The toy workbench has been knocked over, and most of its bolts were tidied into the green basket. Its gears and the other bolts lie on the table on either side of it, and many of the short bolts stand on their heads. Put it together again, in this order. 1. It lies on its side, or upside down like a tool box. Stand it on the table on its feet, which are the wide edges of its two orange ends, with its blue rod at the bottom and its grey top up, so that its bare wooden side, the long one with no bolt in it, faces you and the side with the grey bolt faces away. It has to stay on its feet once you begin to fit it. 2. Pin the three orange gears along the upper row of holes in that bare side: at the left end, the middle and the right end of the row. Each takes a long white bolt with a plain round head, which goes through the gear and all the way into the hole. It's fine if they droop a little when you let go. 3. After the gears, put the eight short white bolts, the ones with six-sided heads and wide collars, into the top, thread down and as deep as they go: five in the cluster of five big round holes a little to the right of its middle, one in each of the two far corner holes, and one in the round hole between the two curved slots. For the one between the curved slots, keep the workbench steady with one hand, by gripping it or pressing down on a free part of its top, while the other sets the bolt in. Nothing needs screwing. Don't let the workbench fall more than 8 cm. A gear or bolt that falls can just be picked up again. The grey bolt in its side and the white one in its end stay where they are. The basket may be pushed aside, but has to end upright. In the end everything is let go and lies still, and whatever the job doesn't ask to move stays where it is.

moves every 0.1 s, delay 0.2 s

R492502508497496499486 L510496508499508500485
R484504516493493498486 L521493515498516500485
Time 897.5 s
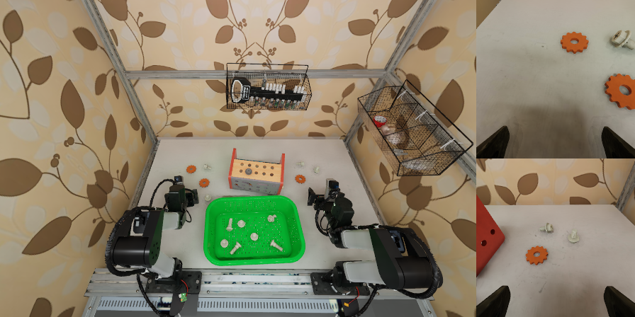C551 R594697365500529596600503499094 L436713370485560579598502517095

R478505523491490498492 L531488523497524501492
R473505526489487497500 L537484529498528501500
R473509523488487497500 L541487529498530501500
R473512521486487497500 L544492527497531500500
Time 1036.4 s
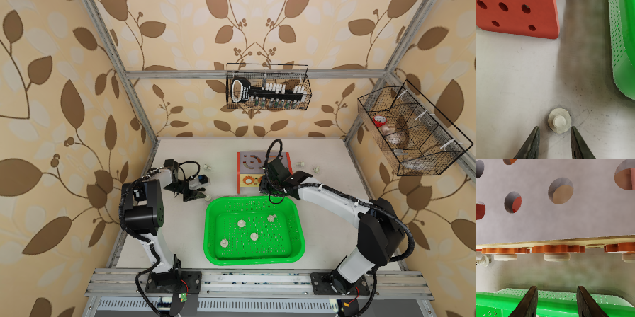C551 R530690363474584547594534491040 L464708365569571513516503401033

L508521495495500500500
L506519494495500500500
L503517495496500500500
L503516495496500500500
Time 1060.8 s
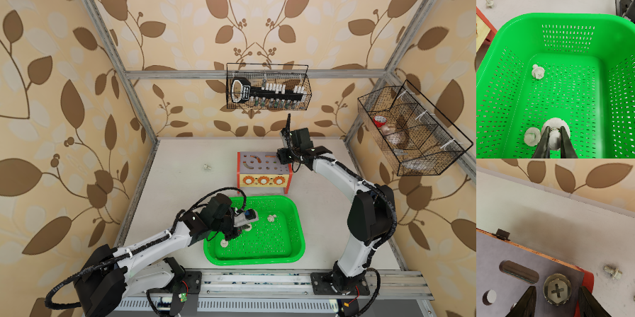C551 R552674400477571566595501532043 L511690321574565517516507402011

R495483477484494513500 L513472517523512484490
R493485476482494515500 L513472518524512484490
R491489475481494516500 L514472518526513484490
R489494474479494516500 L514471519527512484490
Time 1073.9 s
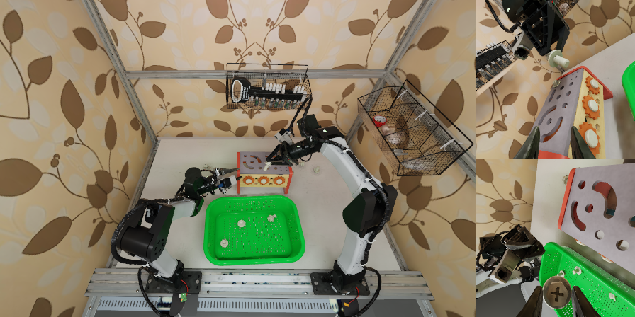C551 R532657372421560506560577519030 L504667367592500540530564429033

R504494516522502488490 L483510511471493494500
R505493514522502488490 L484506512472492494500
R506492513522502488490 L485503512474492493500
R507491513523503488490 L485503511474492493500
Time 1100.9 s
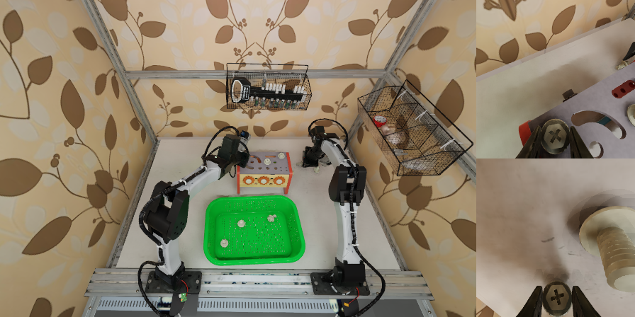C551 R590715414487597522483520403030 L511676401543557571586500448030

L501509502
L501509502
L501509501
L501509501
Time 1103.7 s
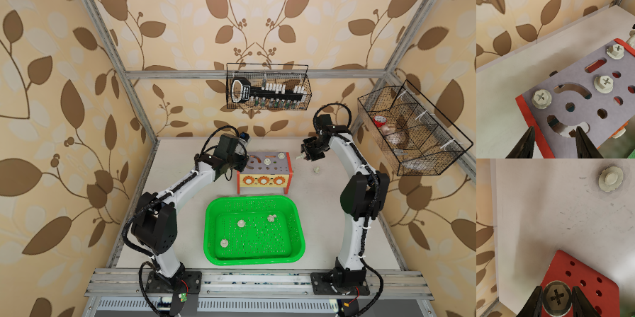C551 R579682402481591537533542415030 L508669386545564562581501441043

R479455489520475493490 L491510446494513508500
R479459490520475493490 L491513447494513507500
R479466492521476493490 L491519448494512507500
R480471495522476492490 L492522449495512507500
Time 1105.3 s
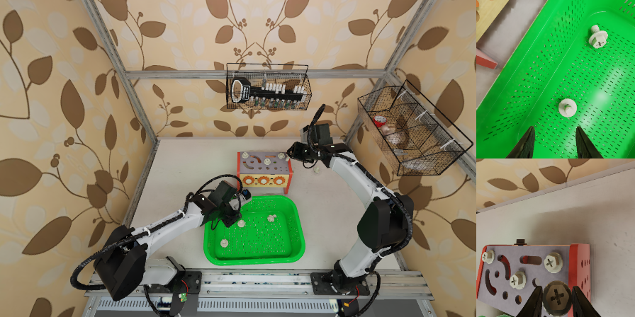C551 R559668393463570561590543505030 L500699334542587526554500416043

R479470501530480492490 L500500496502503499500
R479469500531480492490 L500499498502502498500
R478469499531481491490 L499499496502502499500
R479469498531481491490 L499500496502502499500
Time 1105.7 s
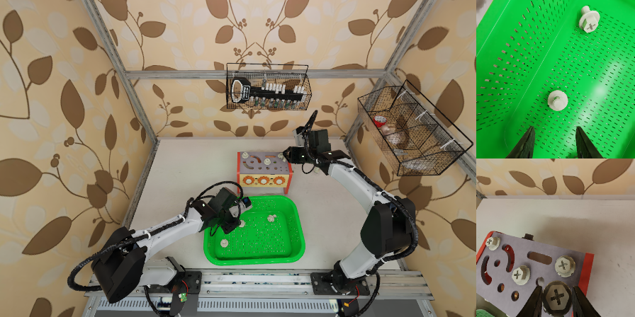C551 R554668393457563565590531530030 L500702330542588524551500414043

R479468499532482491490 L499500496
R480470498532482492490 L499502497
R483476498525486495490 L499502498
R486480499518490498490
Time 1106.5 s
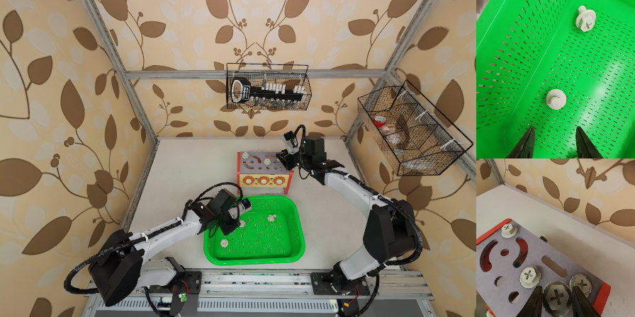C551 R547667392449550570581502559030 L500702329543587525549501413043

R492496499505497502490
R492496499505497502490
R492496500505498502490
R493496500504498502490
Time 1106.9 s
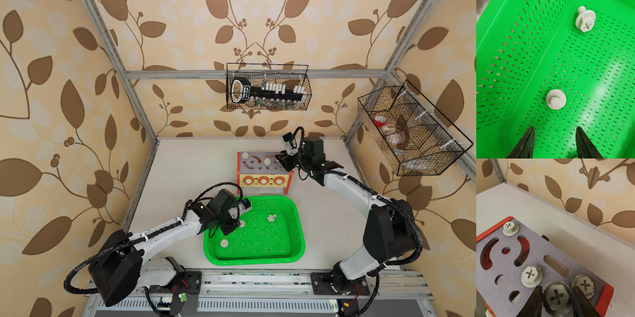C551 R546668391448550569580500560030 L500702329543587525549501413043

R493496500504498502490
R494495501504498502490
R494495501504498503490
R494495501504499503490
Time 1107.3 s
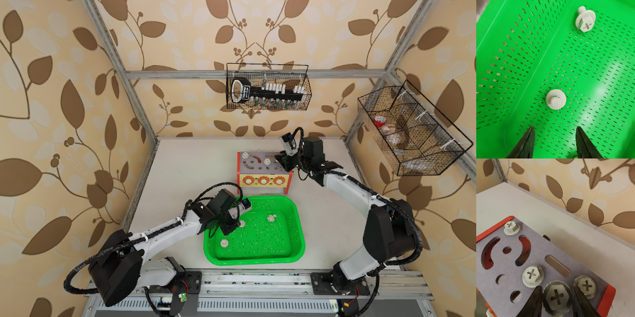C551 R545668391448550569580500561030 L500702329543587525549501413043

R495495500504499503490
R496495500503499502490
R498494501
R500494501
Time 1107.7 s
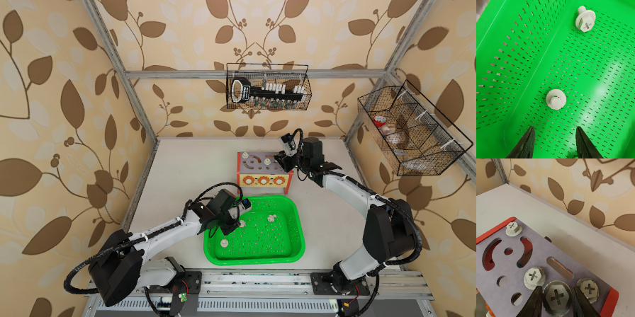C551 R544668391446548569579499561030 L500702329543587525549501413043

R500496500
R501498500
hold
hold
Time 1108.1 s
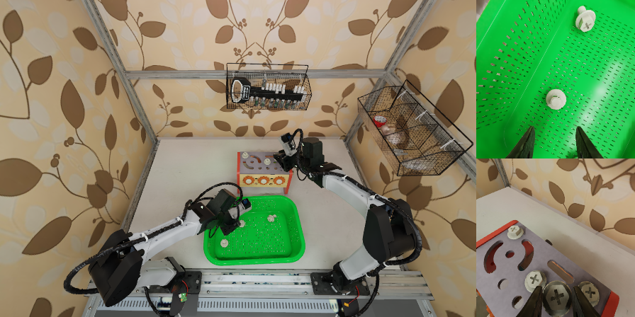C551 R544667392445546570578499562030 L500702329543587525549501413043

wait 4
R499502499498500499490 L505508503500500500490
R498504499496500498490 L509515505500500500490
R497506499494500497490 L511520507499500500495
R497505500495500497490 L508518506
R497503501496501497490 L507515507
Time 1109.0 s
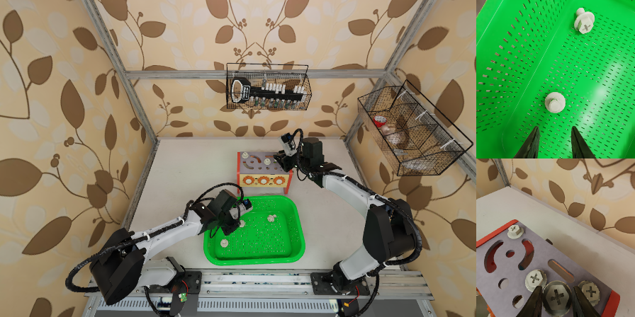C551 R544668391446547569579500562030 L501704329543587525548501412034

R499507502497501498490 L508511506
R500508502497501498490 L508512506
R500507503498501498490 L506513505
R500507503498501498490 L505513505
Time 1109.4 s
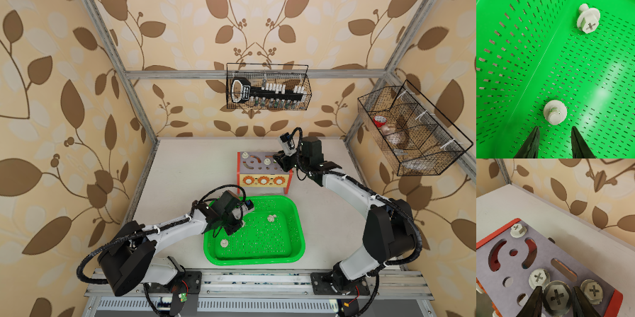C551 R543667391445549568578500562030 L503708331544587524548500412034

R500508503498501498490 L505513504
R500508503498501498490 L505513504
R500508503498501498490 L504511504
R500507503 L502508504
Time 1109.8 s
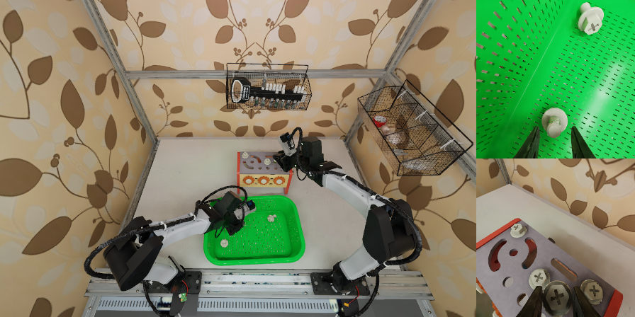C551 R543668391445549568578500562030 L505710332544587524548500412034

R500503502 L501506503
L500506502
R500497501 L500506501
R499497500 L499506501
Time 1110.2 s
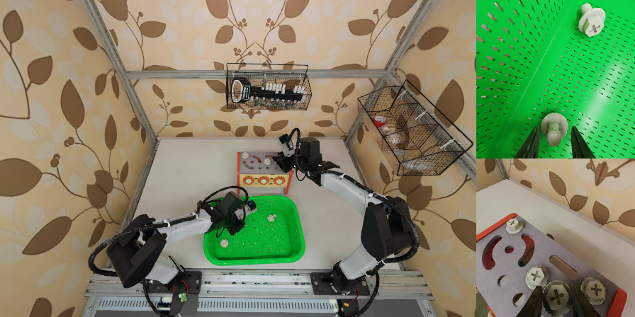C551 R543670391447551567579501562030 L506711332544586525548500412034

L499506501
L499503501
hold
hold
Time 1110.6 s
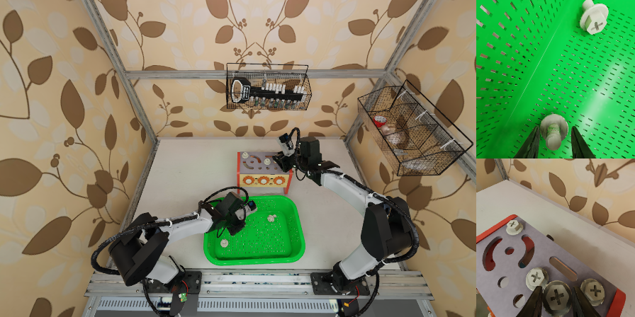C551 R543670391447551568579500562030 L506712332544587524548500412034

hold
R500503501 L499500501501500500467
R500506501 L499500501501500500467
R500509501 L499500501501500500487
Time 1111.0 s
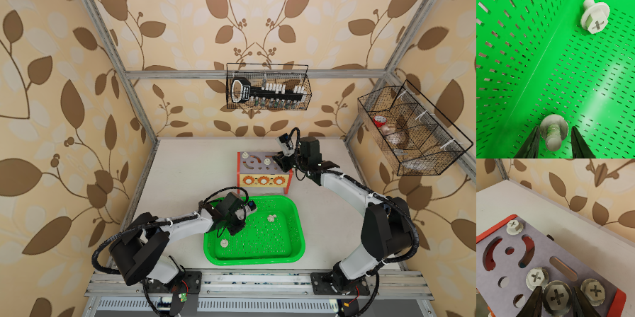C551 R543670391447551568579500562030 L506713332543587524549499413023

R500511501 L499500500500500501489
R501514501 L499500500500500501489
R501517500 L500500500500500500489
R502520500
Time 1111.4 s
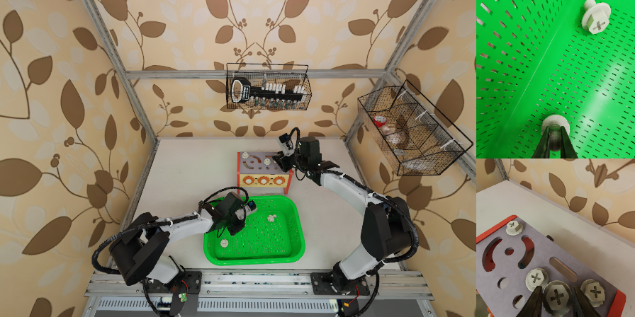C551 R543670392447551568579500562030 L505713332543587524549500413012

R503520500499500500490
R503519501
R503517501
R502513500
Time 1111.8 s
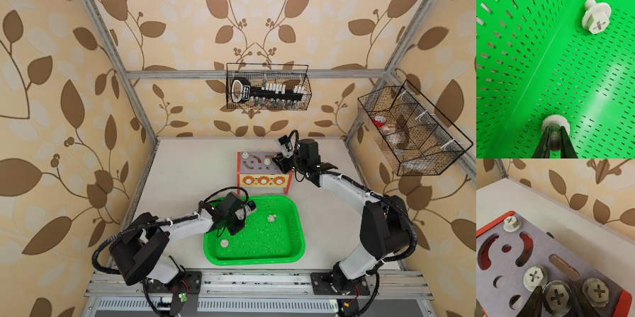C551 R543673392447551568579500562030 L505713332543587524549500413012

R502511500
R502509499
R502509499
R502510499
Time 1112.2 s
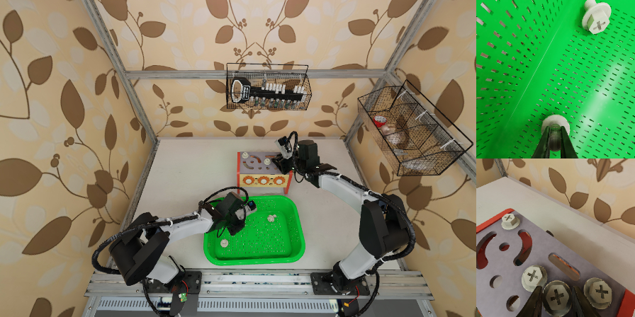C551 R543674392447551568579500562030 L505713332543587524549500413012

R501509499
R501505500
hold
hold
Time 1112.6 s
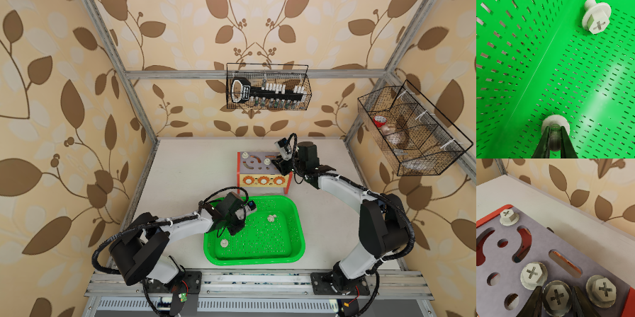C551 R543677391447552567579501562030 L505713332543587524549500413012

hold
hold
hold
hold
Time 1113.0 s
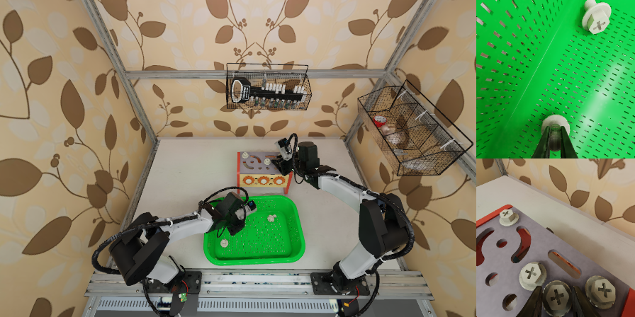C551 R543677392446551567578501562030 L505713332543587524549500413012

R500501499499501500514 L496486499
R500501499499501500514 L492472498
R500500499499501500512 L489459496
R500500499 L490449496
R501484493500499497500 L488448497501499499490
R503467487500498494500 L484454495
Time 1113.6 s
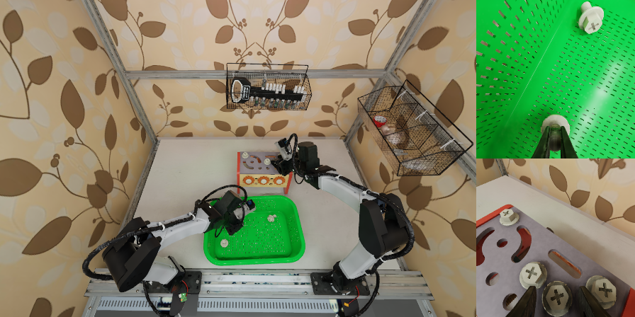C551 R543677392446551567578501562043 L504706331543587525549500413012

R502468483500495488500 L479458497498497502490
R501467482503493483500 L476459500498496502490
R499478479503490479500 L474460503498495501490
R499493476500489475500 L472461505499494500490
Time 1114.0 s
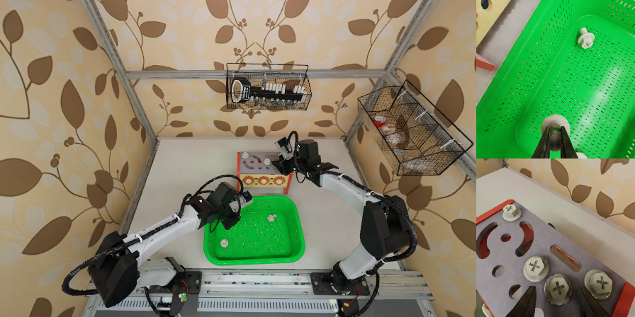C551 R544673390448556565577497564043 L500692332543586528552501415012

R501498476499488474500 L472462506499493500490
R502496477500487474500 L473462506499493499490
R502496478500486474500 L474461507499493499490
R502498478500486474500 L474461507499494499490
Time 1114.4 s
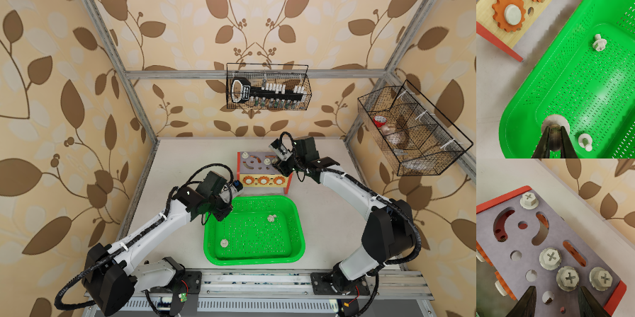C551 R542671384454566559567482572043 L492681337540586532561502420012

R502500478499485474500 L483471501499497499490
R503503478498485474500 L492483496
R503507477497485475500 L498493492498502499490
R503511475496484475500 L499494493499503499490
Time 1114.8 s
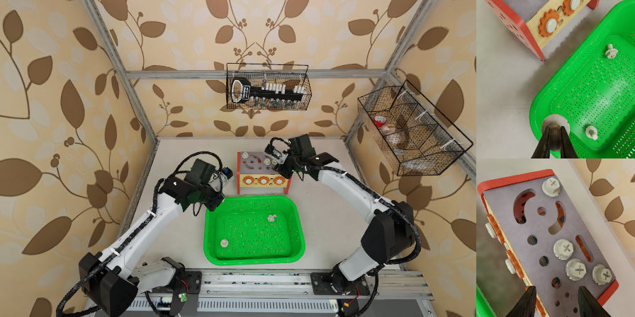C551 R541670379461574554550467580043 L485672341537585536568502426012

R503516470496484475500 L500493495
R502519467496484475500 L501492496
R501524463497484476500 L501492498
R502528459497485477500 L500492499
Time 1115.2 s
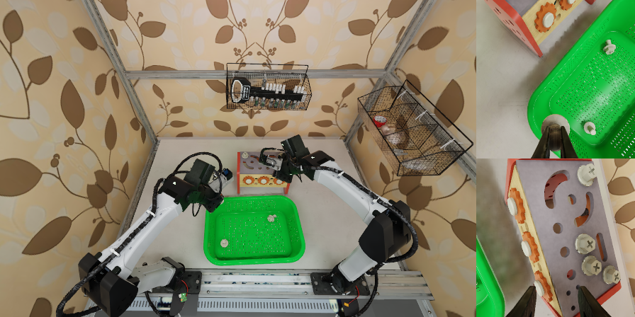C551 R540673372470583548529460587043 L485672340537586534567501425012

R505527463497488480500 L500494500
R506521464499489482500 L500497500
R506515465502489484500
R505512466503490485500
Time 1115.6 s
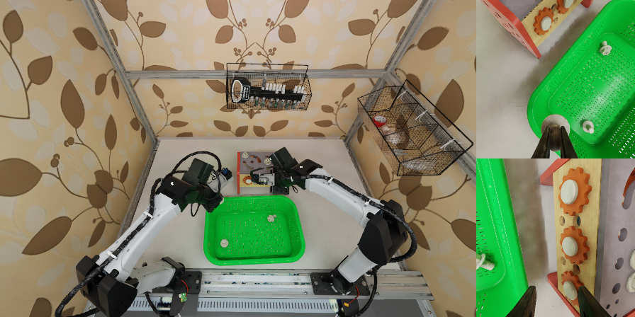C551 R537683361480590540506461592043 L485670339539586534566500425012

R503513466504489485500
R502515468505489485500
R503514472504490486500
R503514472505489486500
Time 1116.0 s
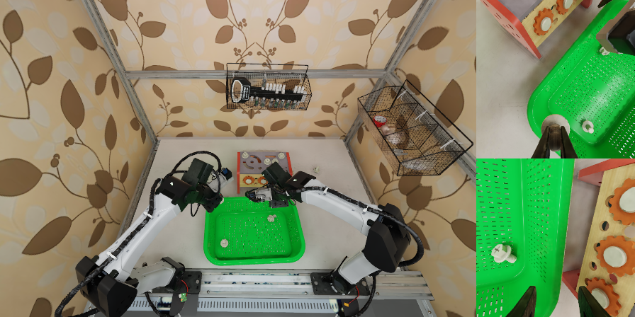C551 R536690350488592538489461591043 L485670339539585534566500425012

R503512474506490487500
R503512474505490487500
R505505483505493490500
R505502488505495492500
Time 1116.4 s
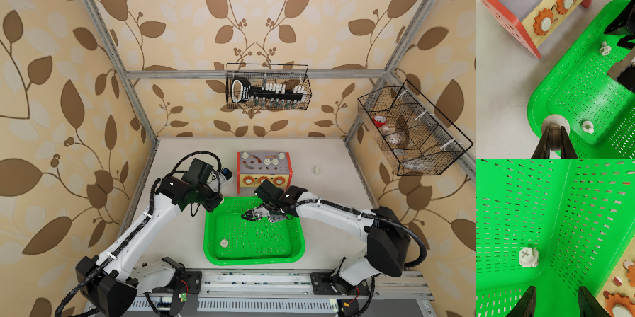C551 R535698340495592539473462588043 L485670339539585534566500425012

R506503489505496492500
R506504487504495492500
R506503488503496492500
R507502490503497493500
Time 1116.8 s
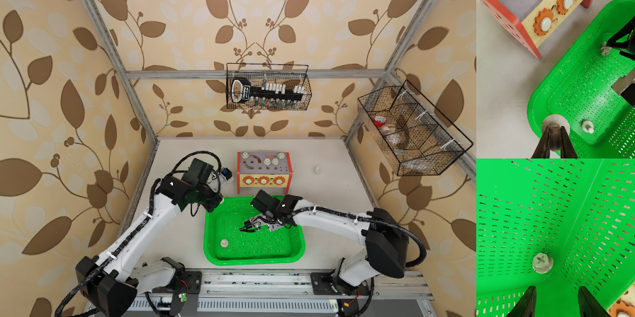C551 R534701336498591541464461585043 L485670339539585534566500425012

R507501491503497493500
R508503491502497493500
R508503491502497493500
R508503492502498493500
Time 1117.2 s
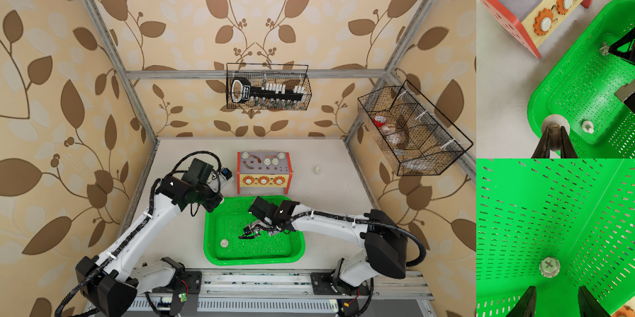C551 R533703333499590543459461582043 L485670339539585534566500425012

R508501493502498493500
R509500496502499494500
R510500497501500495500
R510500498501500495500
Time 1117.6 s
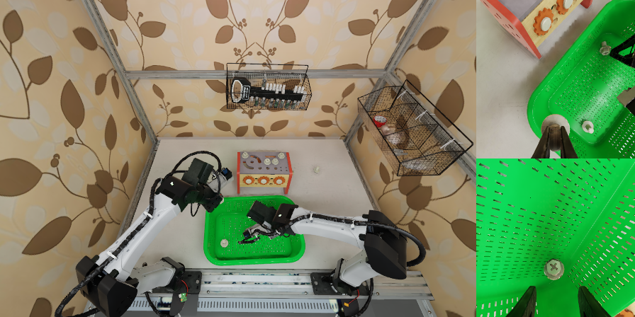C551 R532703331499590544456460581043 L485670339539586534566500425012

R510500498501500495500
R509499498501500495500
R509499497500500495500
R507499497500500496500
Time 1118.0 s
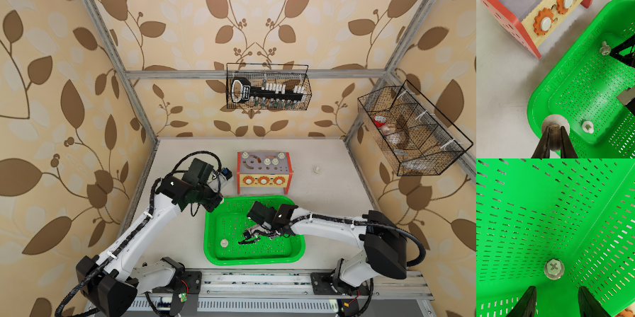C551 R533704331500589545456460581043 L485670339539586534566500425012

R505499498
R503499499
hold
hold
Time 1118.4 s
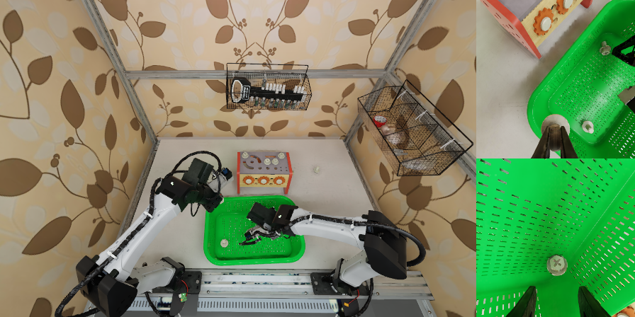C551 R535704331503589545455461580043 L485670339539586534566500425012

hold
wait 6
R500508506500500501509
R502515511500500501509
R503520513500500500505
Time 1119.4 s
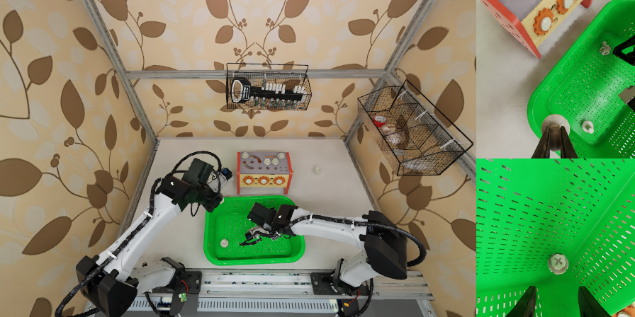C551 R535703330504589545455461580045 L485670339539586534566500425012

R502519512
R498519511
R498520509
R499520508
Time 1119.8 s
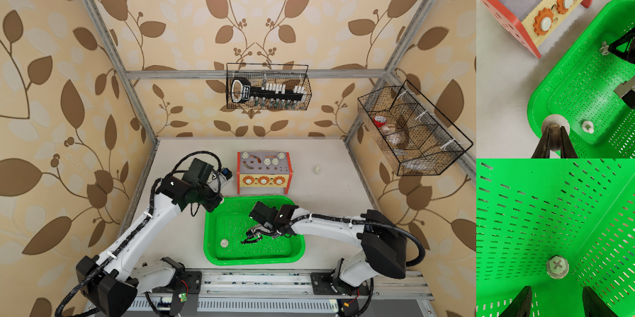C551 R536706333503589546456460580051 L485670339539586534566500425012

R500519507
R499518506
R499518506
R500519505
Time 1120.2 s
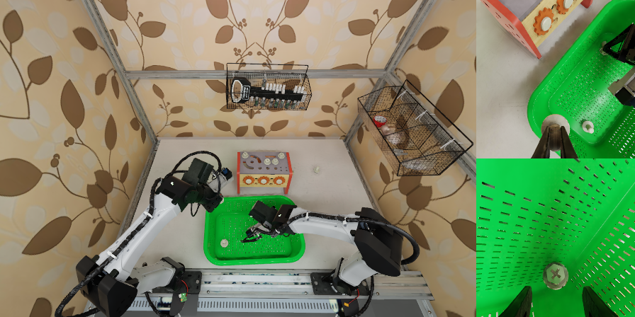C551 R536709335503588547456459580051 L485670339539586534566500425012

R500517504
R500514503
R500512502
R500511501497499499500
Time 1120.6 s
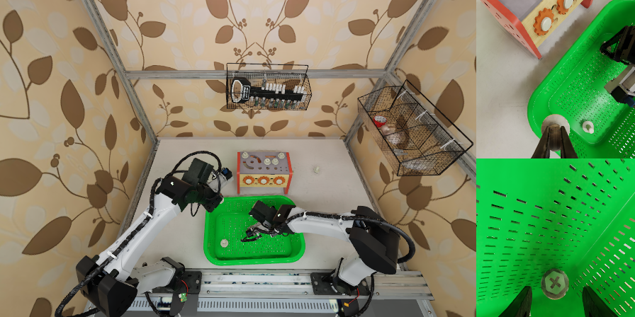C551 R536711336503588547456459580051 L485670339539586534566500425012

R501511501497499499500
R501511501497499498500
R501509500
R500506500
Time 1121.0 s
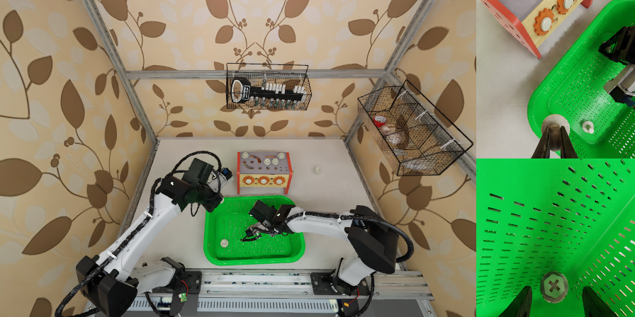C551 R536712337503589546455460580051 L485670339539586534566500425011

hold
hold
hold
hold
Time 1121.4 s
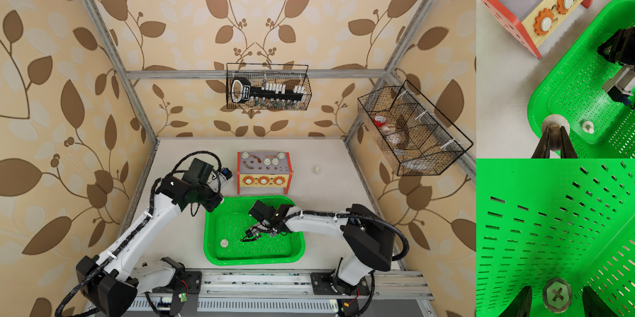C551 R536714337503589545454462580051 L485670339539586534566500425011

hold
R501500499500501500460
R501500500500501500460
R501500500500501500468
R501500500500501500471
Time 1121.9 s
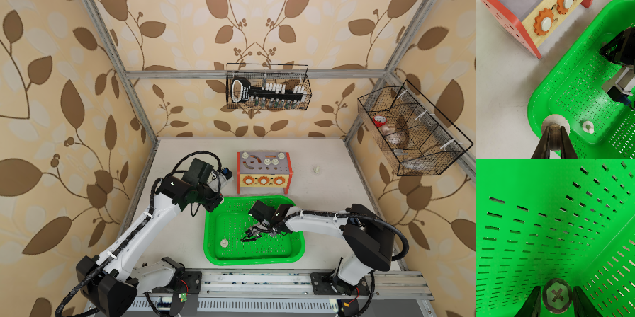C551 R536714337503589545454462580031 L485670339539586534566500425011

R501500499500500500471
R501500499500500500471
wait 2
R499476493
R498453487
R497432488501503504490
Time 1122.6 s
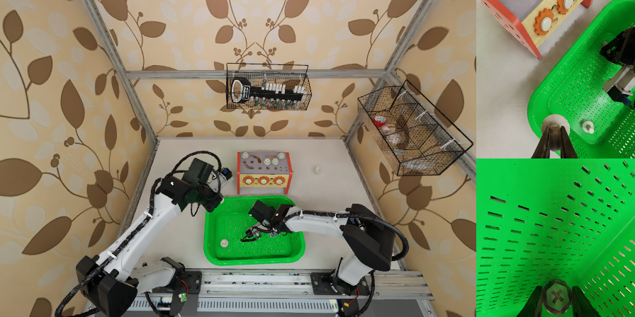C551 R536714337504589544454462580030 L485670339539586534566500425011

R494419492503505508490
R498435502503511512490
R502457509501515514490
R503474514500517515490
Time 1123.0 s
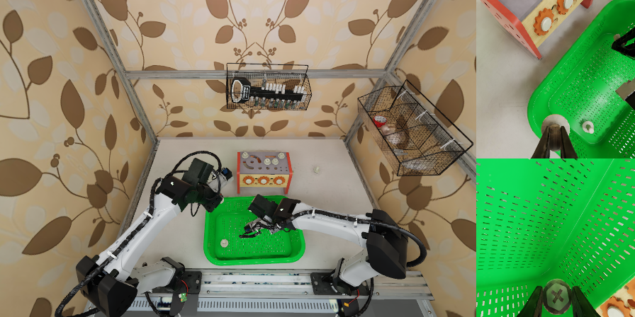C551 R534697335500589546459458581030 L485670339539586534566500425011

R499477520500519519490
R491472522502518522490
R486468524504518525490
R483466526505517527490
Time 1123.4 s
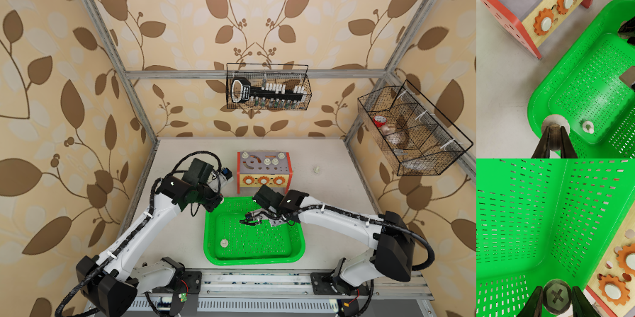C551 R536692339499589545478456587030 L485670339539586534566500425011

R483465527506518528490
R482463529506518529490
R481461529507517529490
R480459530507517530490
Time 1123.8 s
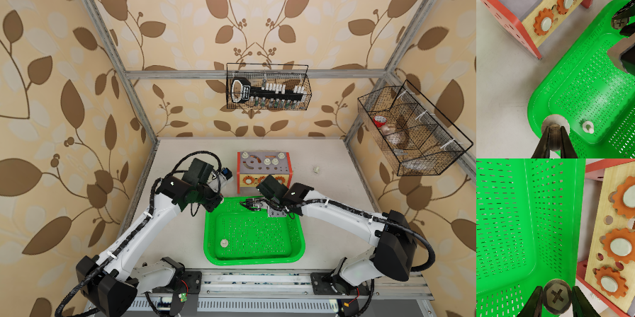C551 R535688345492588547503454589030 L485670339539586534566500425011

R481458531507517530490
R481457531508517530490
R480457532508517530490
R480457532508516531490
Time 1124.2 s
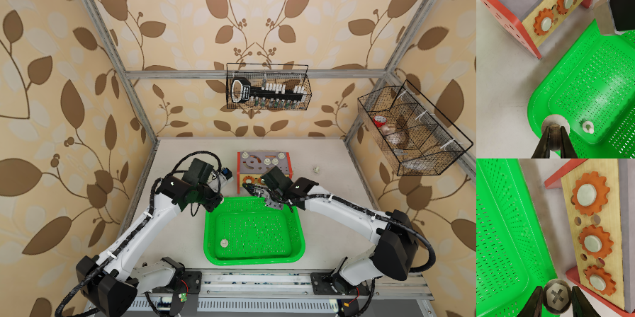C551 R533684353483585551529455585030 L485670339539586534566500425011

R480456534508516531490
R480456535508516531490
R480455535508515531490
R479457536508515532490
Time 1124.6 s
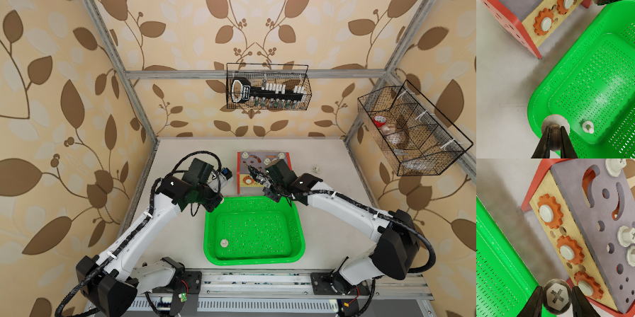C551 R532679360476579557553462576030 L485670339539586534566500425011

R480458536508514532490
R480458536508514532490
R480454537508513532490
R480452538509513533490
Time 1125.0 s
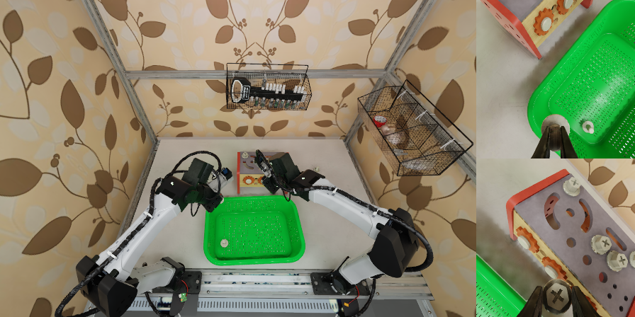C551 R530674368469571563572474565030 L485670339539586534566500425011

R480450539510513533490
R483462531508509526490
R486471523507506518490
R489477517506503513490
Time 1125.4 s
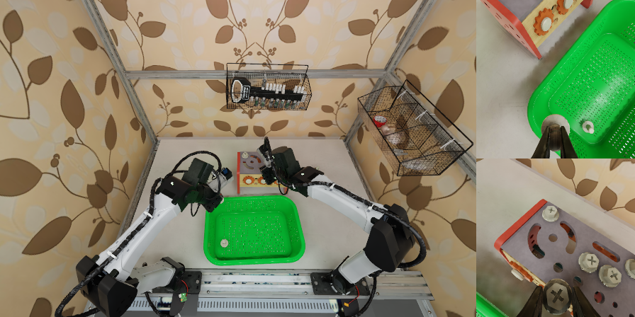C551 R528669377463562569585491553030 L485670339539586534566500425011

R490479514506502510490
R491480513506501508490
R492482512506501507490
R492483512506500506490
